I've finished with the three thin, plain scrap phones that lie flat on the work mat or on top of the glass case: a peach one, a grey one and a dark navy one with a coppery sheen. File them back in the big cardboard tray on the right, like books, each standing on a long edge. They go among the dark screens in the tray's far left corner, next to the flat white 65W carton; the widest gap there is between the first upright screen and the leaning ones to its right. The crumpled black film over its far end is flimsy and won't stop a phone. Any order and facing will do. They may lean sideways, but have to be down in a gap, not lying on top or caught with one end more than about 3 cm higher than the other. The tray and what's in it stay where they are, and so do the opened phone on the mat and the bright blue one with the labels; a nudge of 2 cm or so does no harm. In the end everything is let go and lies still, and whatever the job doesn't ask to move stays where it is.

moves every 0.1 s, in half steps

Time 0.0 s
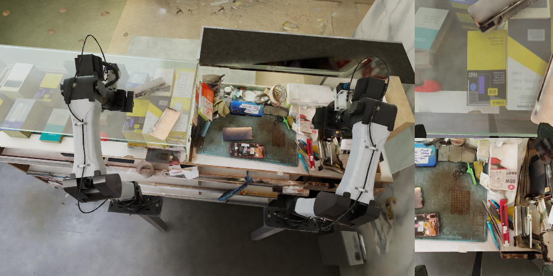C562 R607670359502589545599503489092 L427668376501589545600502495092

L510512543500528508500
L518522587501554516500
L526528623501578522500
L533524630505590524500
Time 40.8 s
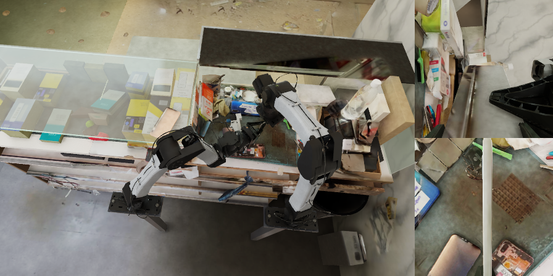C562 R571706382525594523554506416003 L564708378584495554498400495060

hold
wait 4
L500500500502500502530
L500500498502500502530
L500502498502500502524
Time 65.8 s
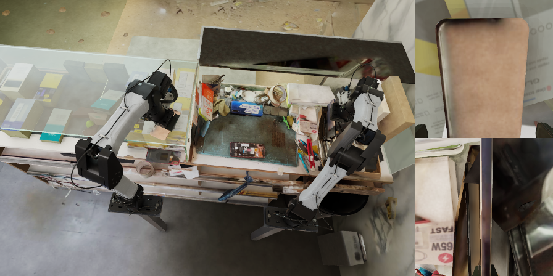C562 R644717391503597525598503481006 L461698374505599515592502460090

R499548486497500514495 L498526492
R499542488499500514495 L498526494
R499542488501500514495 L498524494
R499542488499500512495 L498522494
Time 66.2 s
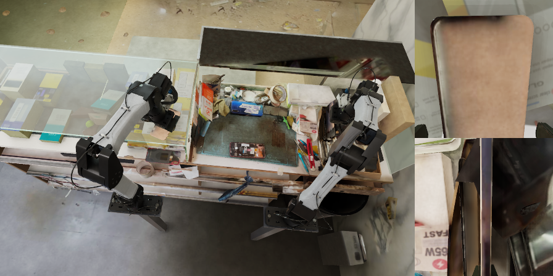C562 R645721391500597526598505480006 L461700374504599514592502460090

R497542488499500512495 L498522494
R495540488499500512495 L498522494
R495540486499500512495 L498522492
R497536486499500512495 L498520494
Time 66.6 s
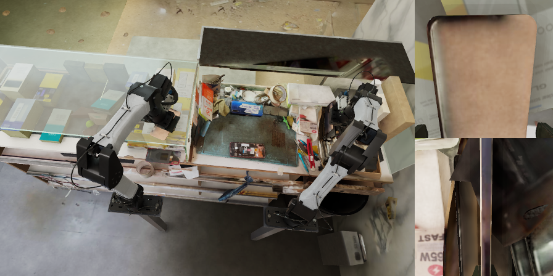C562 R645724391498596526598507481006 L461701374504599514592502460090

R497530488499500510495 L498518494
R495526488497500510494 L498518492
R493522490498500508495 L498518492
R495522490500500508495 L498518492
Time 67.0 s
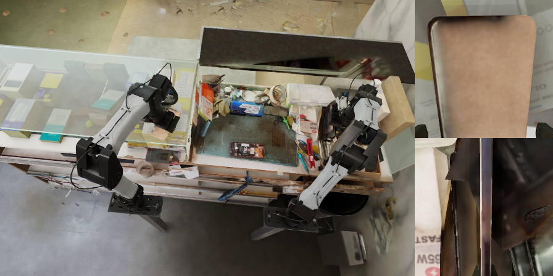C562 R645725391497596526598508481006 L461701374505599515592502460090

R495520490500500508495 L498518492
R495516490500500506495 L498518492
R496512492 L498518492494500502500
R494512492 L498518492494500502500
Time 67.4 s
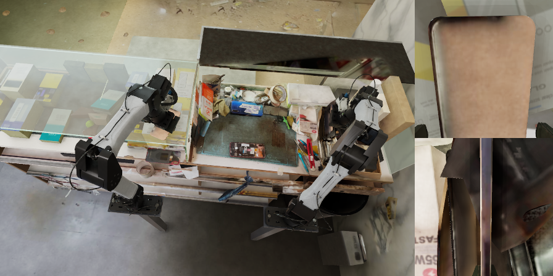C562 R646726391495596527597510480006 L461701374505598516592502460090

R492510492 L498518492494500504500
R492510494 L498518492494500504500
R492510494 L498518492494500504500
R492510494 L498518492494500504500
R492510494 L498518492494500504500
R492510494 L498518492494500502500
R492510494 L498518492494500502500
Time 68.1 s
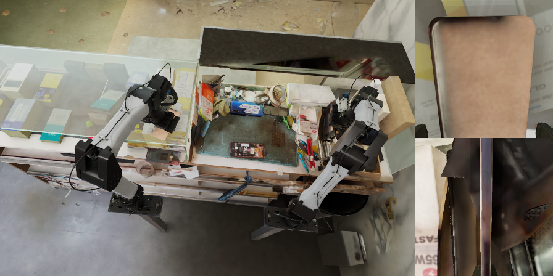C562 R646726391495596528598510480006 L461701374505598517592502460090

R492510494 L498518492492500504500
R492510494 L498518492492500504500
R492510494 L498516494494500504500
R492510494 L498518492494500504460
R492510494 L498518492492500504460
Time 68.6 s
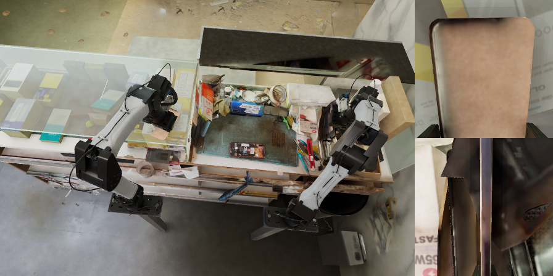C562 R646726391495596528598510480006 L461701374506598518592502460063

R492510494 L498518492492500504460
R492510494 L499522490490500503460
R494510494 L499522488488500503460
R494510494 L500500500500500500477
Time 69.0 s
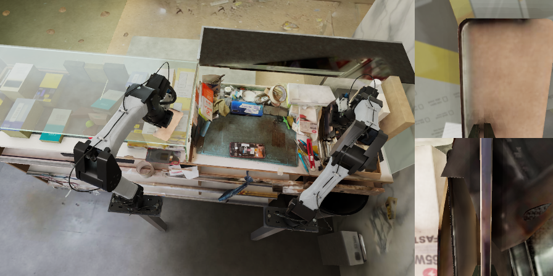C562 R646726391495596528598510480006 L460700375506598519592502461003

R492510494 L500500500500500500494
R494510494
R494510494
R494510494 L502488502
R494510494 L504474504
R494510494 L520474531496500502536
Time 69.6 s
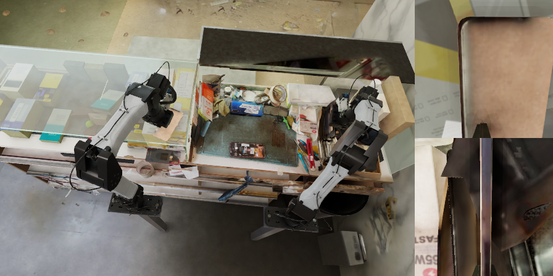C562 R646726391495596528598510480006 L460700375504599516592502461007

R494510494 L537476558496502502536
R496510494 L539476564500500500521
R496510492 L543476562500500500500
R496510494 L549474567500500500500
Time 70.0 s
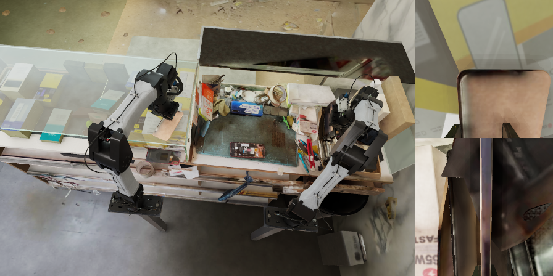C562 R646726391495596528598510480006 L464700383503599510592502461035

R494510494 L547476560500500500500
R494510494 L547476562500500500500
R494510494 L551476567500502500500
R494510494 L547478560502502500500
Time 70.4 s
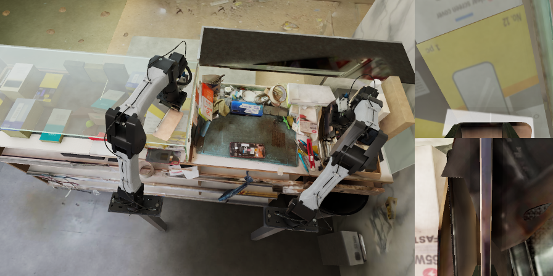C562 R646726391495596528598510480006 L472700395500600505592502460035

R494510494 L532488536502500500500
R496510494 L517492515
R496510492 L512494507504498498500
R496510494 L508500500500500500500
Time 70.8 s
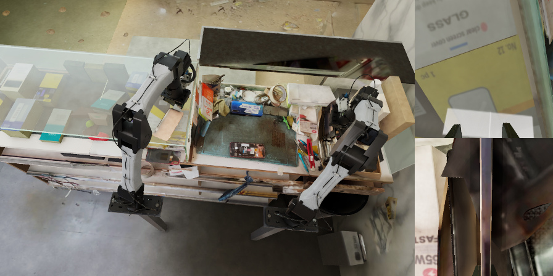C562 R646726391495596528598510480006 L474701397500600503592502460035

R494510494 L506502496
R494510494 L504504494
R494510494 L501504486
R494510494 L497504478
R496510494 L490504467498496502500
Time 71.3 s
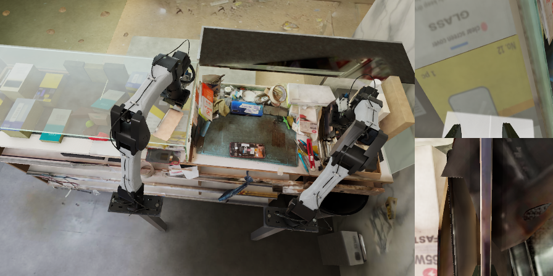C562 R646726391495596528598510480006 L474701397501600506592502460035

R496510492 L480504459496492502500
R494510494 L476504455496488502500
R494510494 L472504453496484502500
R494510494 L472504451494484504500
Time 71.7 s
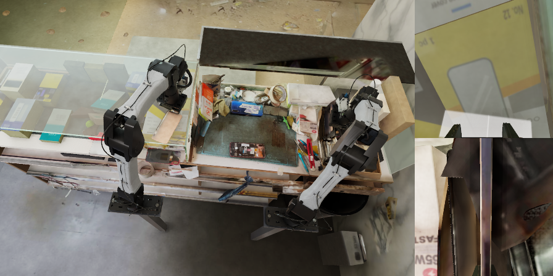C562 R646726391495596528598510480006 L471701391501600506593502463035

R496510494 L472504451494482504500
R496510494 L472504453494482502500
R496510494 L470504452496482502500
R494510494 L472504459496482502500
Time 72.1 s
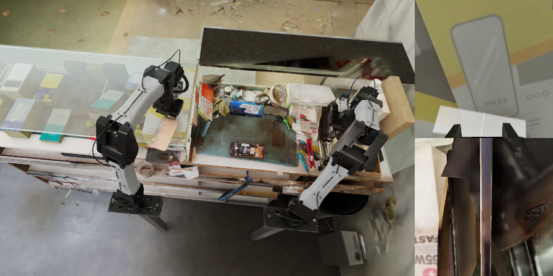C562 R646726391495596528598510480006 L467701384500600506595502469035

R494510494 L476502465496484502500
R494510494 L479502475496486502500
R496510494 L483502481496488502500
R496510494 L485502485496490502500
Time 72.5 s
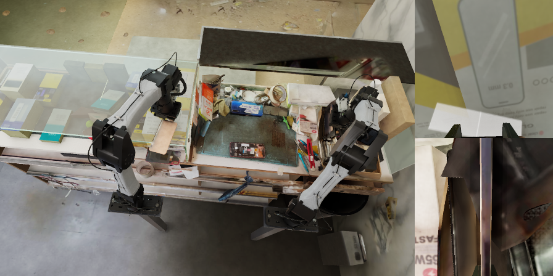C562 R646726391495596528598510480006 L466701381500600506596502473035

R496510494 L487502487496492502500
R494510494 L487480489496494502500
R494510494 L489458489496494502500
R496510494 L484444469502494500540
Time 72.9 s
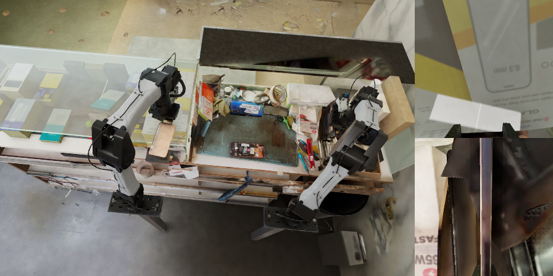C562 R646726391495596528598510480006 L464700378497600500596503474045

R496510494 L486436461516496495540
R496510494 L483432449520496493531
R496510494 L479428433522496493513
R496510494 L478436429520496495506
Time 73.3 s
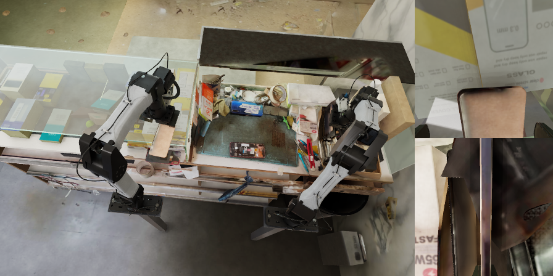C562 R646726391495596528598510480006 L461693370500600507597502476087

R496510494 L482448429516498497500
R494510494 L486460451512498499500
R496510494 L488466459512498499500
R496510494 L488470461512498499500
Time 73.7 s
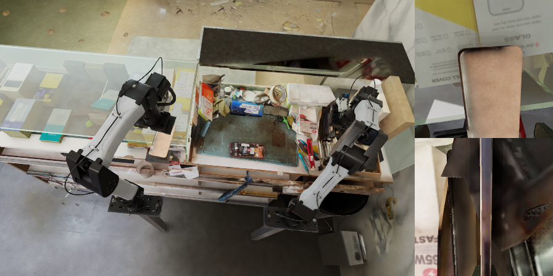C562 R646726391495596528598510480006 L459689362501599510597501476087

R496510494 L488468461512498499500
R494510494 L488466465512498499500
R496510494 L489472471510498499500
R496510494 L491476476510498499500
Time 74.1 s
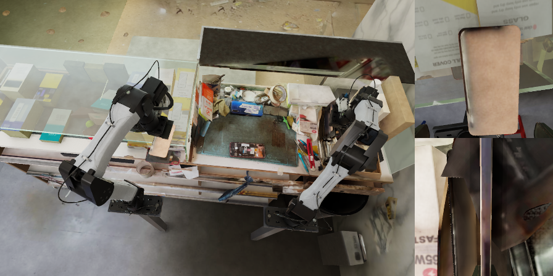C562 R646726391495596528598510480006 L458686357502599513597501476087

R496510494 L491476478510498499500
R494510494 L491476478508500500500
R494510494 L491476478508500500500
R496510494 L491478482508500500500
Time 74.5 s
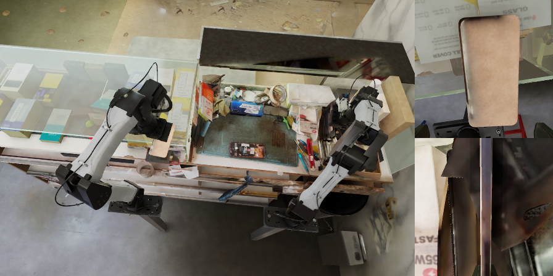C562 R646726391495596528598510481006 L457685354502599514597501476087

R496510494 L493478486510498499500
R496510494 L493482490508498498500
R494510494 L494484492508498500500
R496510494 L494484494506500500500
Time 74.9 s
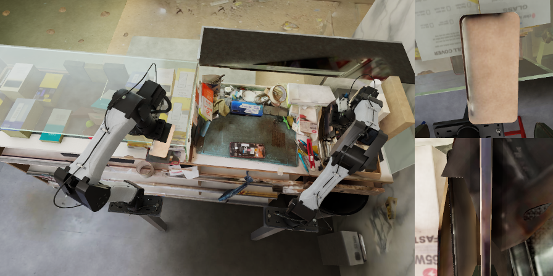C562 R646726391495596528598510481006 L457684353502599515597501477087

R496510494 L494484494506500500500
R496510494 L496484494506500500500
R494510494 L496484496508500498500
R496510494 L498486498506500498500
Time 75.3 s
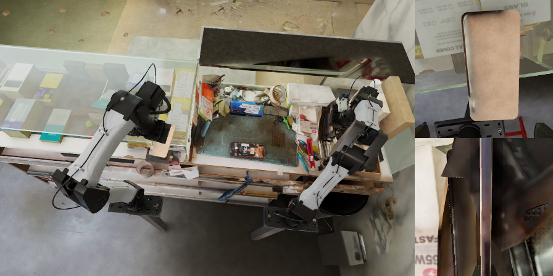C562 R646726391495596528598510481006 L456684353502599516597502476087

R496510494 L500490500
R496510494 L502494502
R494510494 L502494504
R496510494 L502496504
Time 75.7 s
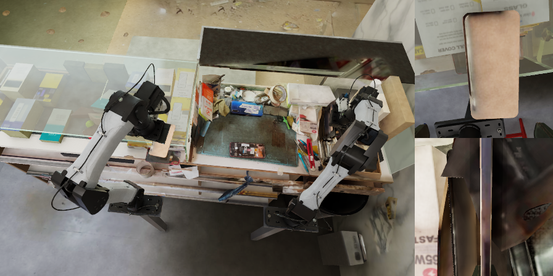C562 R646726391495596528598510481006 L456683352502598517597502477087

R496510494
R496510494
R494510494
R494510494 L506522492500498500500
R496510494 L513544485500494500500
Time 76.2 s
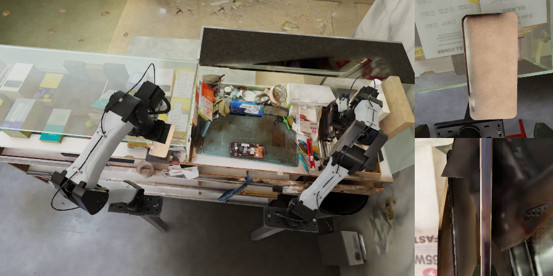C562 R646726391495596528598510481006 L457683352503598518597502476087

R496510494 L515564475498492500500
R496510494 L511568473498490502500
R496510494 L505550478498490502500
R496510494 L499542488498490502500
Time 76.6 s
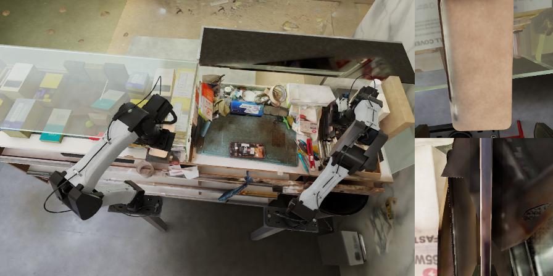C562 R646726391495596528598510481006 L459691349502598517597502478087

R496510494 L496540494500492500500
R494510494 L494544496
R494510494 L494540494
R496510494 L496534494
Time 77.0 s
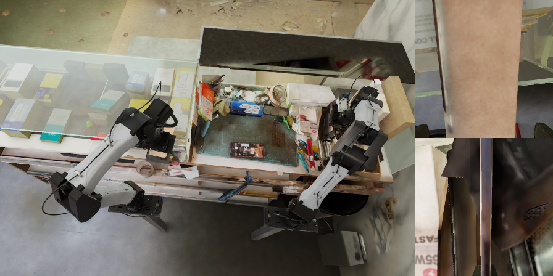C562 R646726391495596528598510481006 L459696349502598518598501481087

R496510494 L496526494
R496510494 L496526496
R496510494 L496526498
R496510494 L496530498
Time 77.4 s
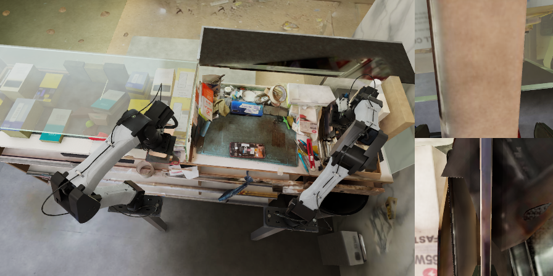C562 R646726391495596528598510481006 L460699349502598518598501481087

R494510494 L494524496
R496510494 L494522496
R496510494 L494520496
R496510494 L494518496500500502491
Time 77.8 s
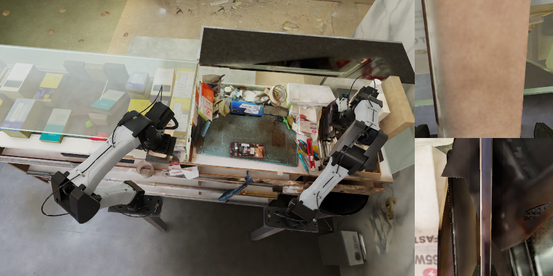C562 R646726391495596528598510481006 L460700349502598518598501481085

R496510494 L494516496500500502491
R496510494 L494514496500500502495
R496510494 L496514496
R494510494 L496514496
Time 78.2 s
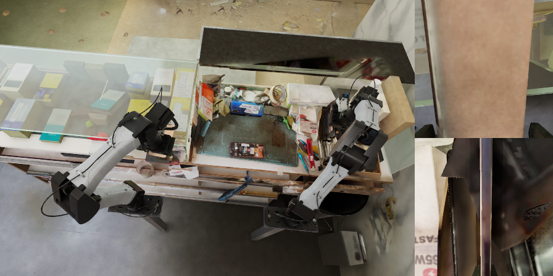C562 R646726391495596528598510481006 L459701349502598518598502481078

R494510494 L496510496
R494510494 L498506498500500500460
R496510494 L500502500500500500460
R496510494 L500502500500500500460
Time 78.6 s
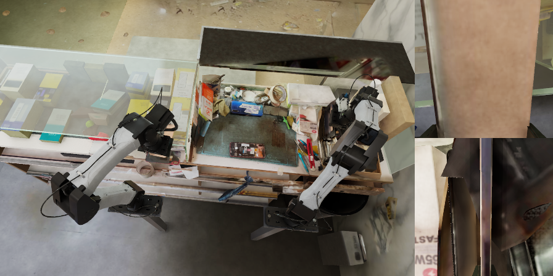C562 R646726391495596528598510481006 L459702348501598518598502481068

R496510494 L500502500498500500460
R496510494 L500502500498500500460
R496510494
R496510494
R494510494
R494510494
R496510494
R496510494
R496510494
R496510494
R496510494
R494510494
R494510494
R496510494
R496510494
R496510494496500504514 L502476500
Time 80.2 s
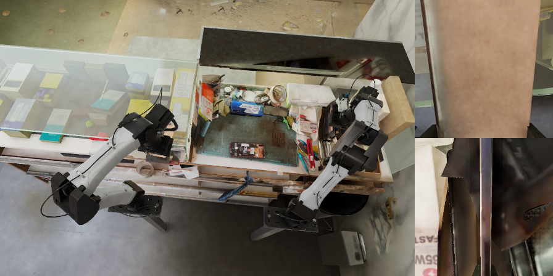C562 R646726390495596528598510481007 L459702348501598518598502481068

R496510494496500504508 L502452500
R498508496 L502430502
R510490506 L504412506508500496490
R514468509504500496500 L527418521522510499490
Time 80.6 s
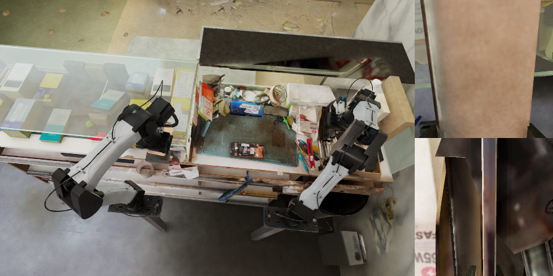C562 R644730388492597524597513480014 L459694347499599513598503480068

R513452511504500496500 L545434528534518504490
R517424515506500494500 L572464540547530514490
R523404519510500491500 L587482552561536519490
R519392517512500491500 L595490561567540525490
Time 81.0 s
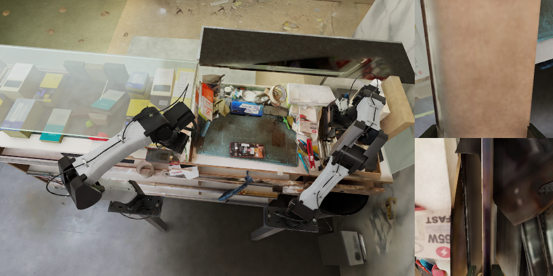C562 R643722387490597521597514480014 L476692352501594533590513459068

R515384513512498491500 L585498560571538530490
R486386507512482491518 L579504562572538536490
R456390502515466489518 L577500564574542538490
R422402492517448487509 L579494564574542538490
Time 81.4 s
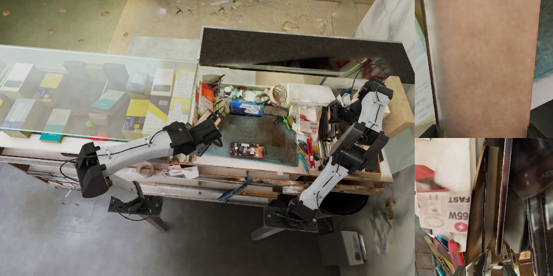C562 R641714385487598518598516485031 L493696359504581558578534447068

R396398493523434485500 L579490562574544540490
R379406484521426487500 L579490558574546544490
R377420478517426489500 L577494554574546548490
R381432476514426491500 L575496552573546552490
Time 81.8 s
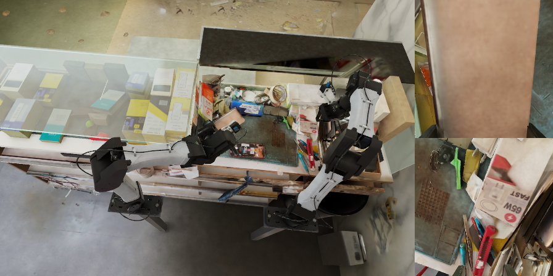C562 R619702383483597517596513526031 L515699370519552583558563448068

R381434474514426491500 L576500548571544556490
R381432474514426493500 L578506542571544560490
R381432472516426493500 L584512540569544562490
R387440478516430493500 L588518540567544561490
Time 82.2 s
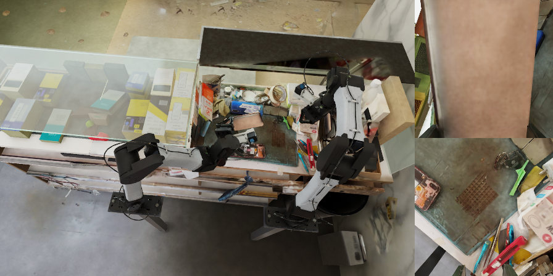C562 R600697379478597511581512557031 L531700377533524591539584463068

R393446481516436495500 L598520537565548561490
R405454485514446497500 L604518543565548555490
R414458494516454499500 L616502546568552547490
R418458498518460501500 L589474531549538528490
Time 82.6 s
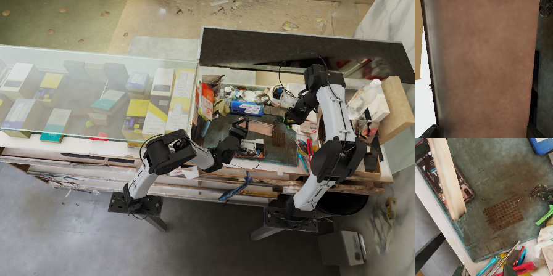C562 R581695376476597503556511582031 L548711383552508585503599489068

R418458500518462501500 L555458515531524516490
R446458501516474501500 L530442506518514499490
R474458505516486501500 L520438509512506491490
R494462510514496501500 L513444511509502486490
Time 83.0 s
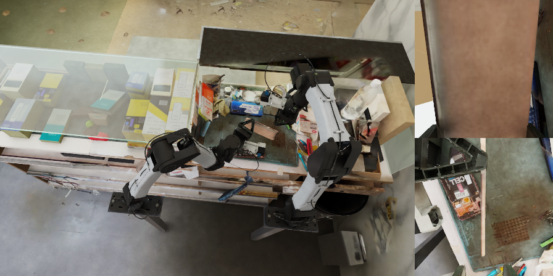C562 R572694375475597501545510589031 L552712383559507580494600497068

R499464510514498501500 L509444512507500486490
R501466510514500501500 L505452512505500486490
R499468510514500501500 L502466508503498490490
R500472506510500501500 L500474504502498492490
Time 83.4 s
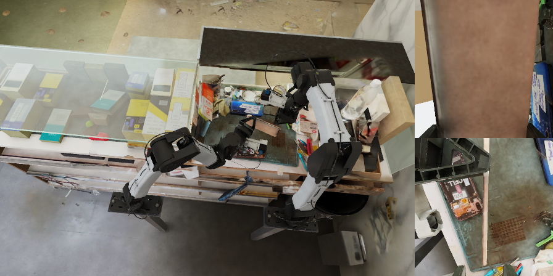C562 R572692376475597504544508589031 L553708385560502580498600499068

R500478502508500500500 L500478500502500494490
R500482500506500500500 L498484500
R500490498 L498486500
R500494500 L498486500
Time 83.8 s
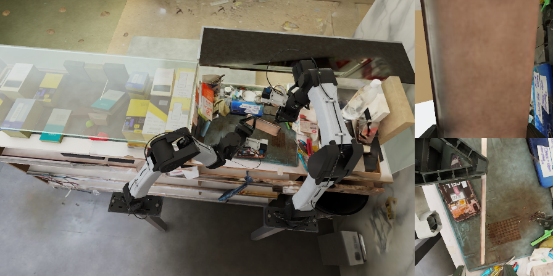C562 R572690377475597507544505590031 L553707385560501580498600500068

L498486500
L498488500
L500492500
hold
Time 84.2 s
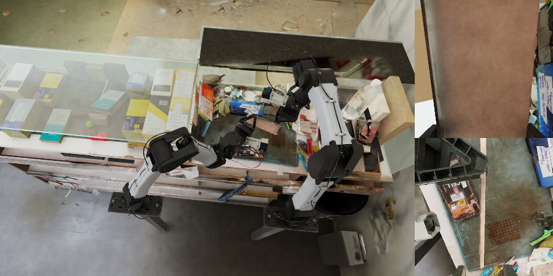C562 R572690377475597507544505590031 L553705385560500580500600500068

hold
hold
R496520498502502496500
R494542494504504494500
R493558490500504494500
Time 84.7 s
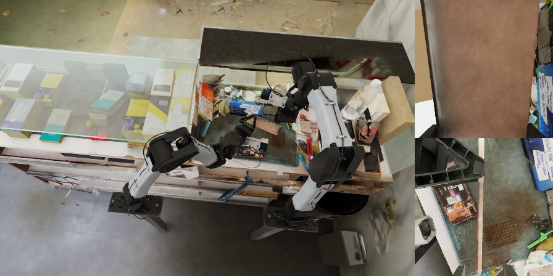C562 R571692377475596511543501590031 L553705385560500580500600500068

R493566490494504494500
R494568496492506494500
R494568498494506496500
R496550494494506496500
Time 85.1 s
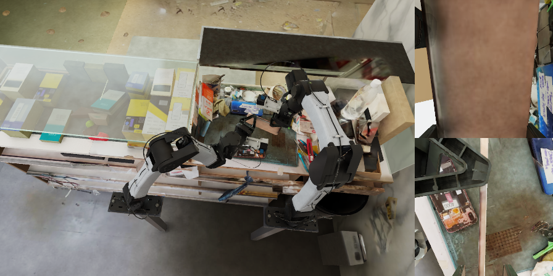C562 R569700377475596510544502590031 L553705385560500580500600500068

R501532490494504496500
R502520492496504496488
R502518494496504496488
R502518494496504496494
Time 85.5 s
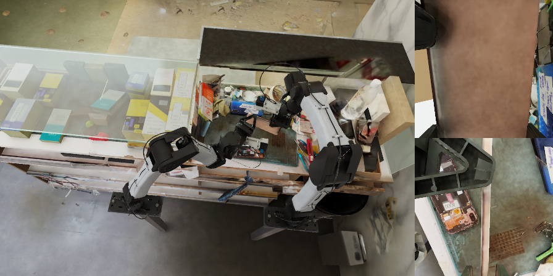C562 R569701377475596510544502590020 L553705385560500580500600500068

R504518494496504496500
R504514496496504496500
R502508498
R500506500498502498491
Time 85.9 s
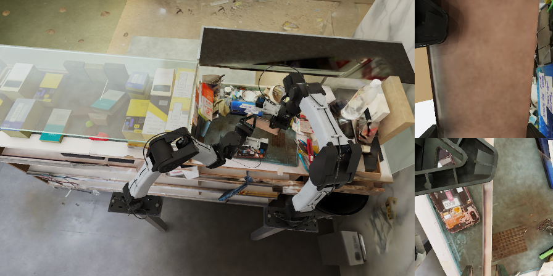C562 R569703376477597509545502589018 L553705385560500580500600500068

R500504500500500500491
hold
hold
hold
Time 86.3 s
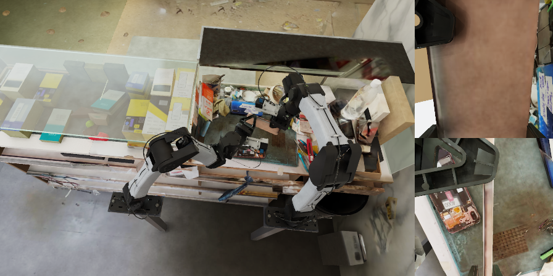C562 R569703376477597509546503589012 L553705385560500580500600500068

hold
R500500500500500500488
R500500500500500500488
R500500498500500500495
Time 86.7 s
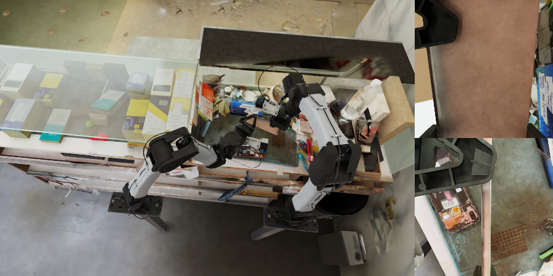C562 R570703377478597509546502589005 L553705385560500580500600500068

R500500498498500500495
R500500498498500500495
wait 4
L500502500498500500523
L498502500498500500523
L498502500500500500519
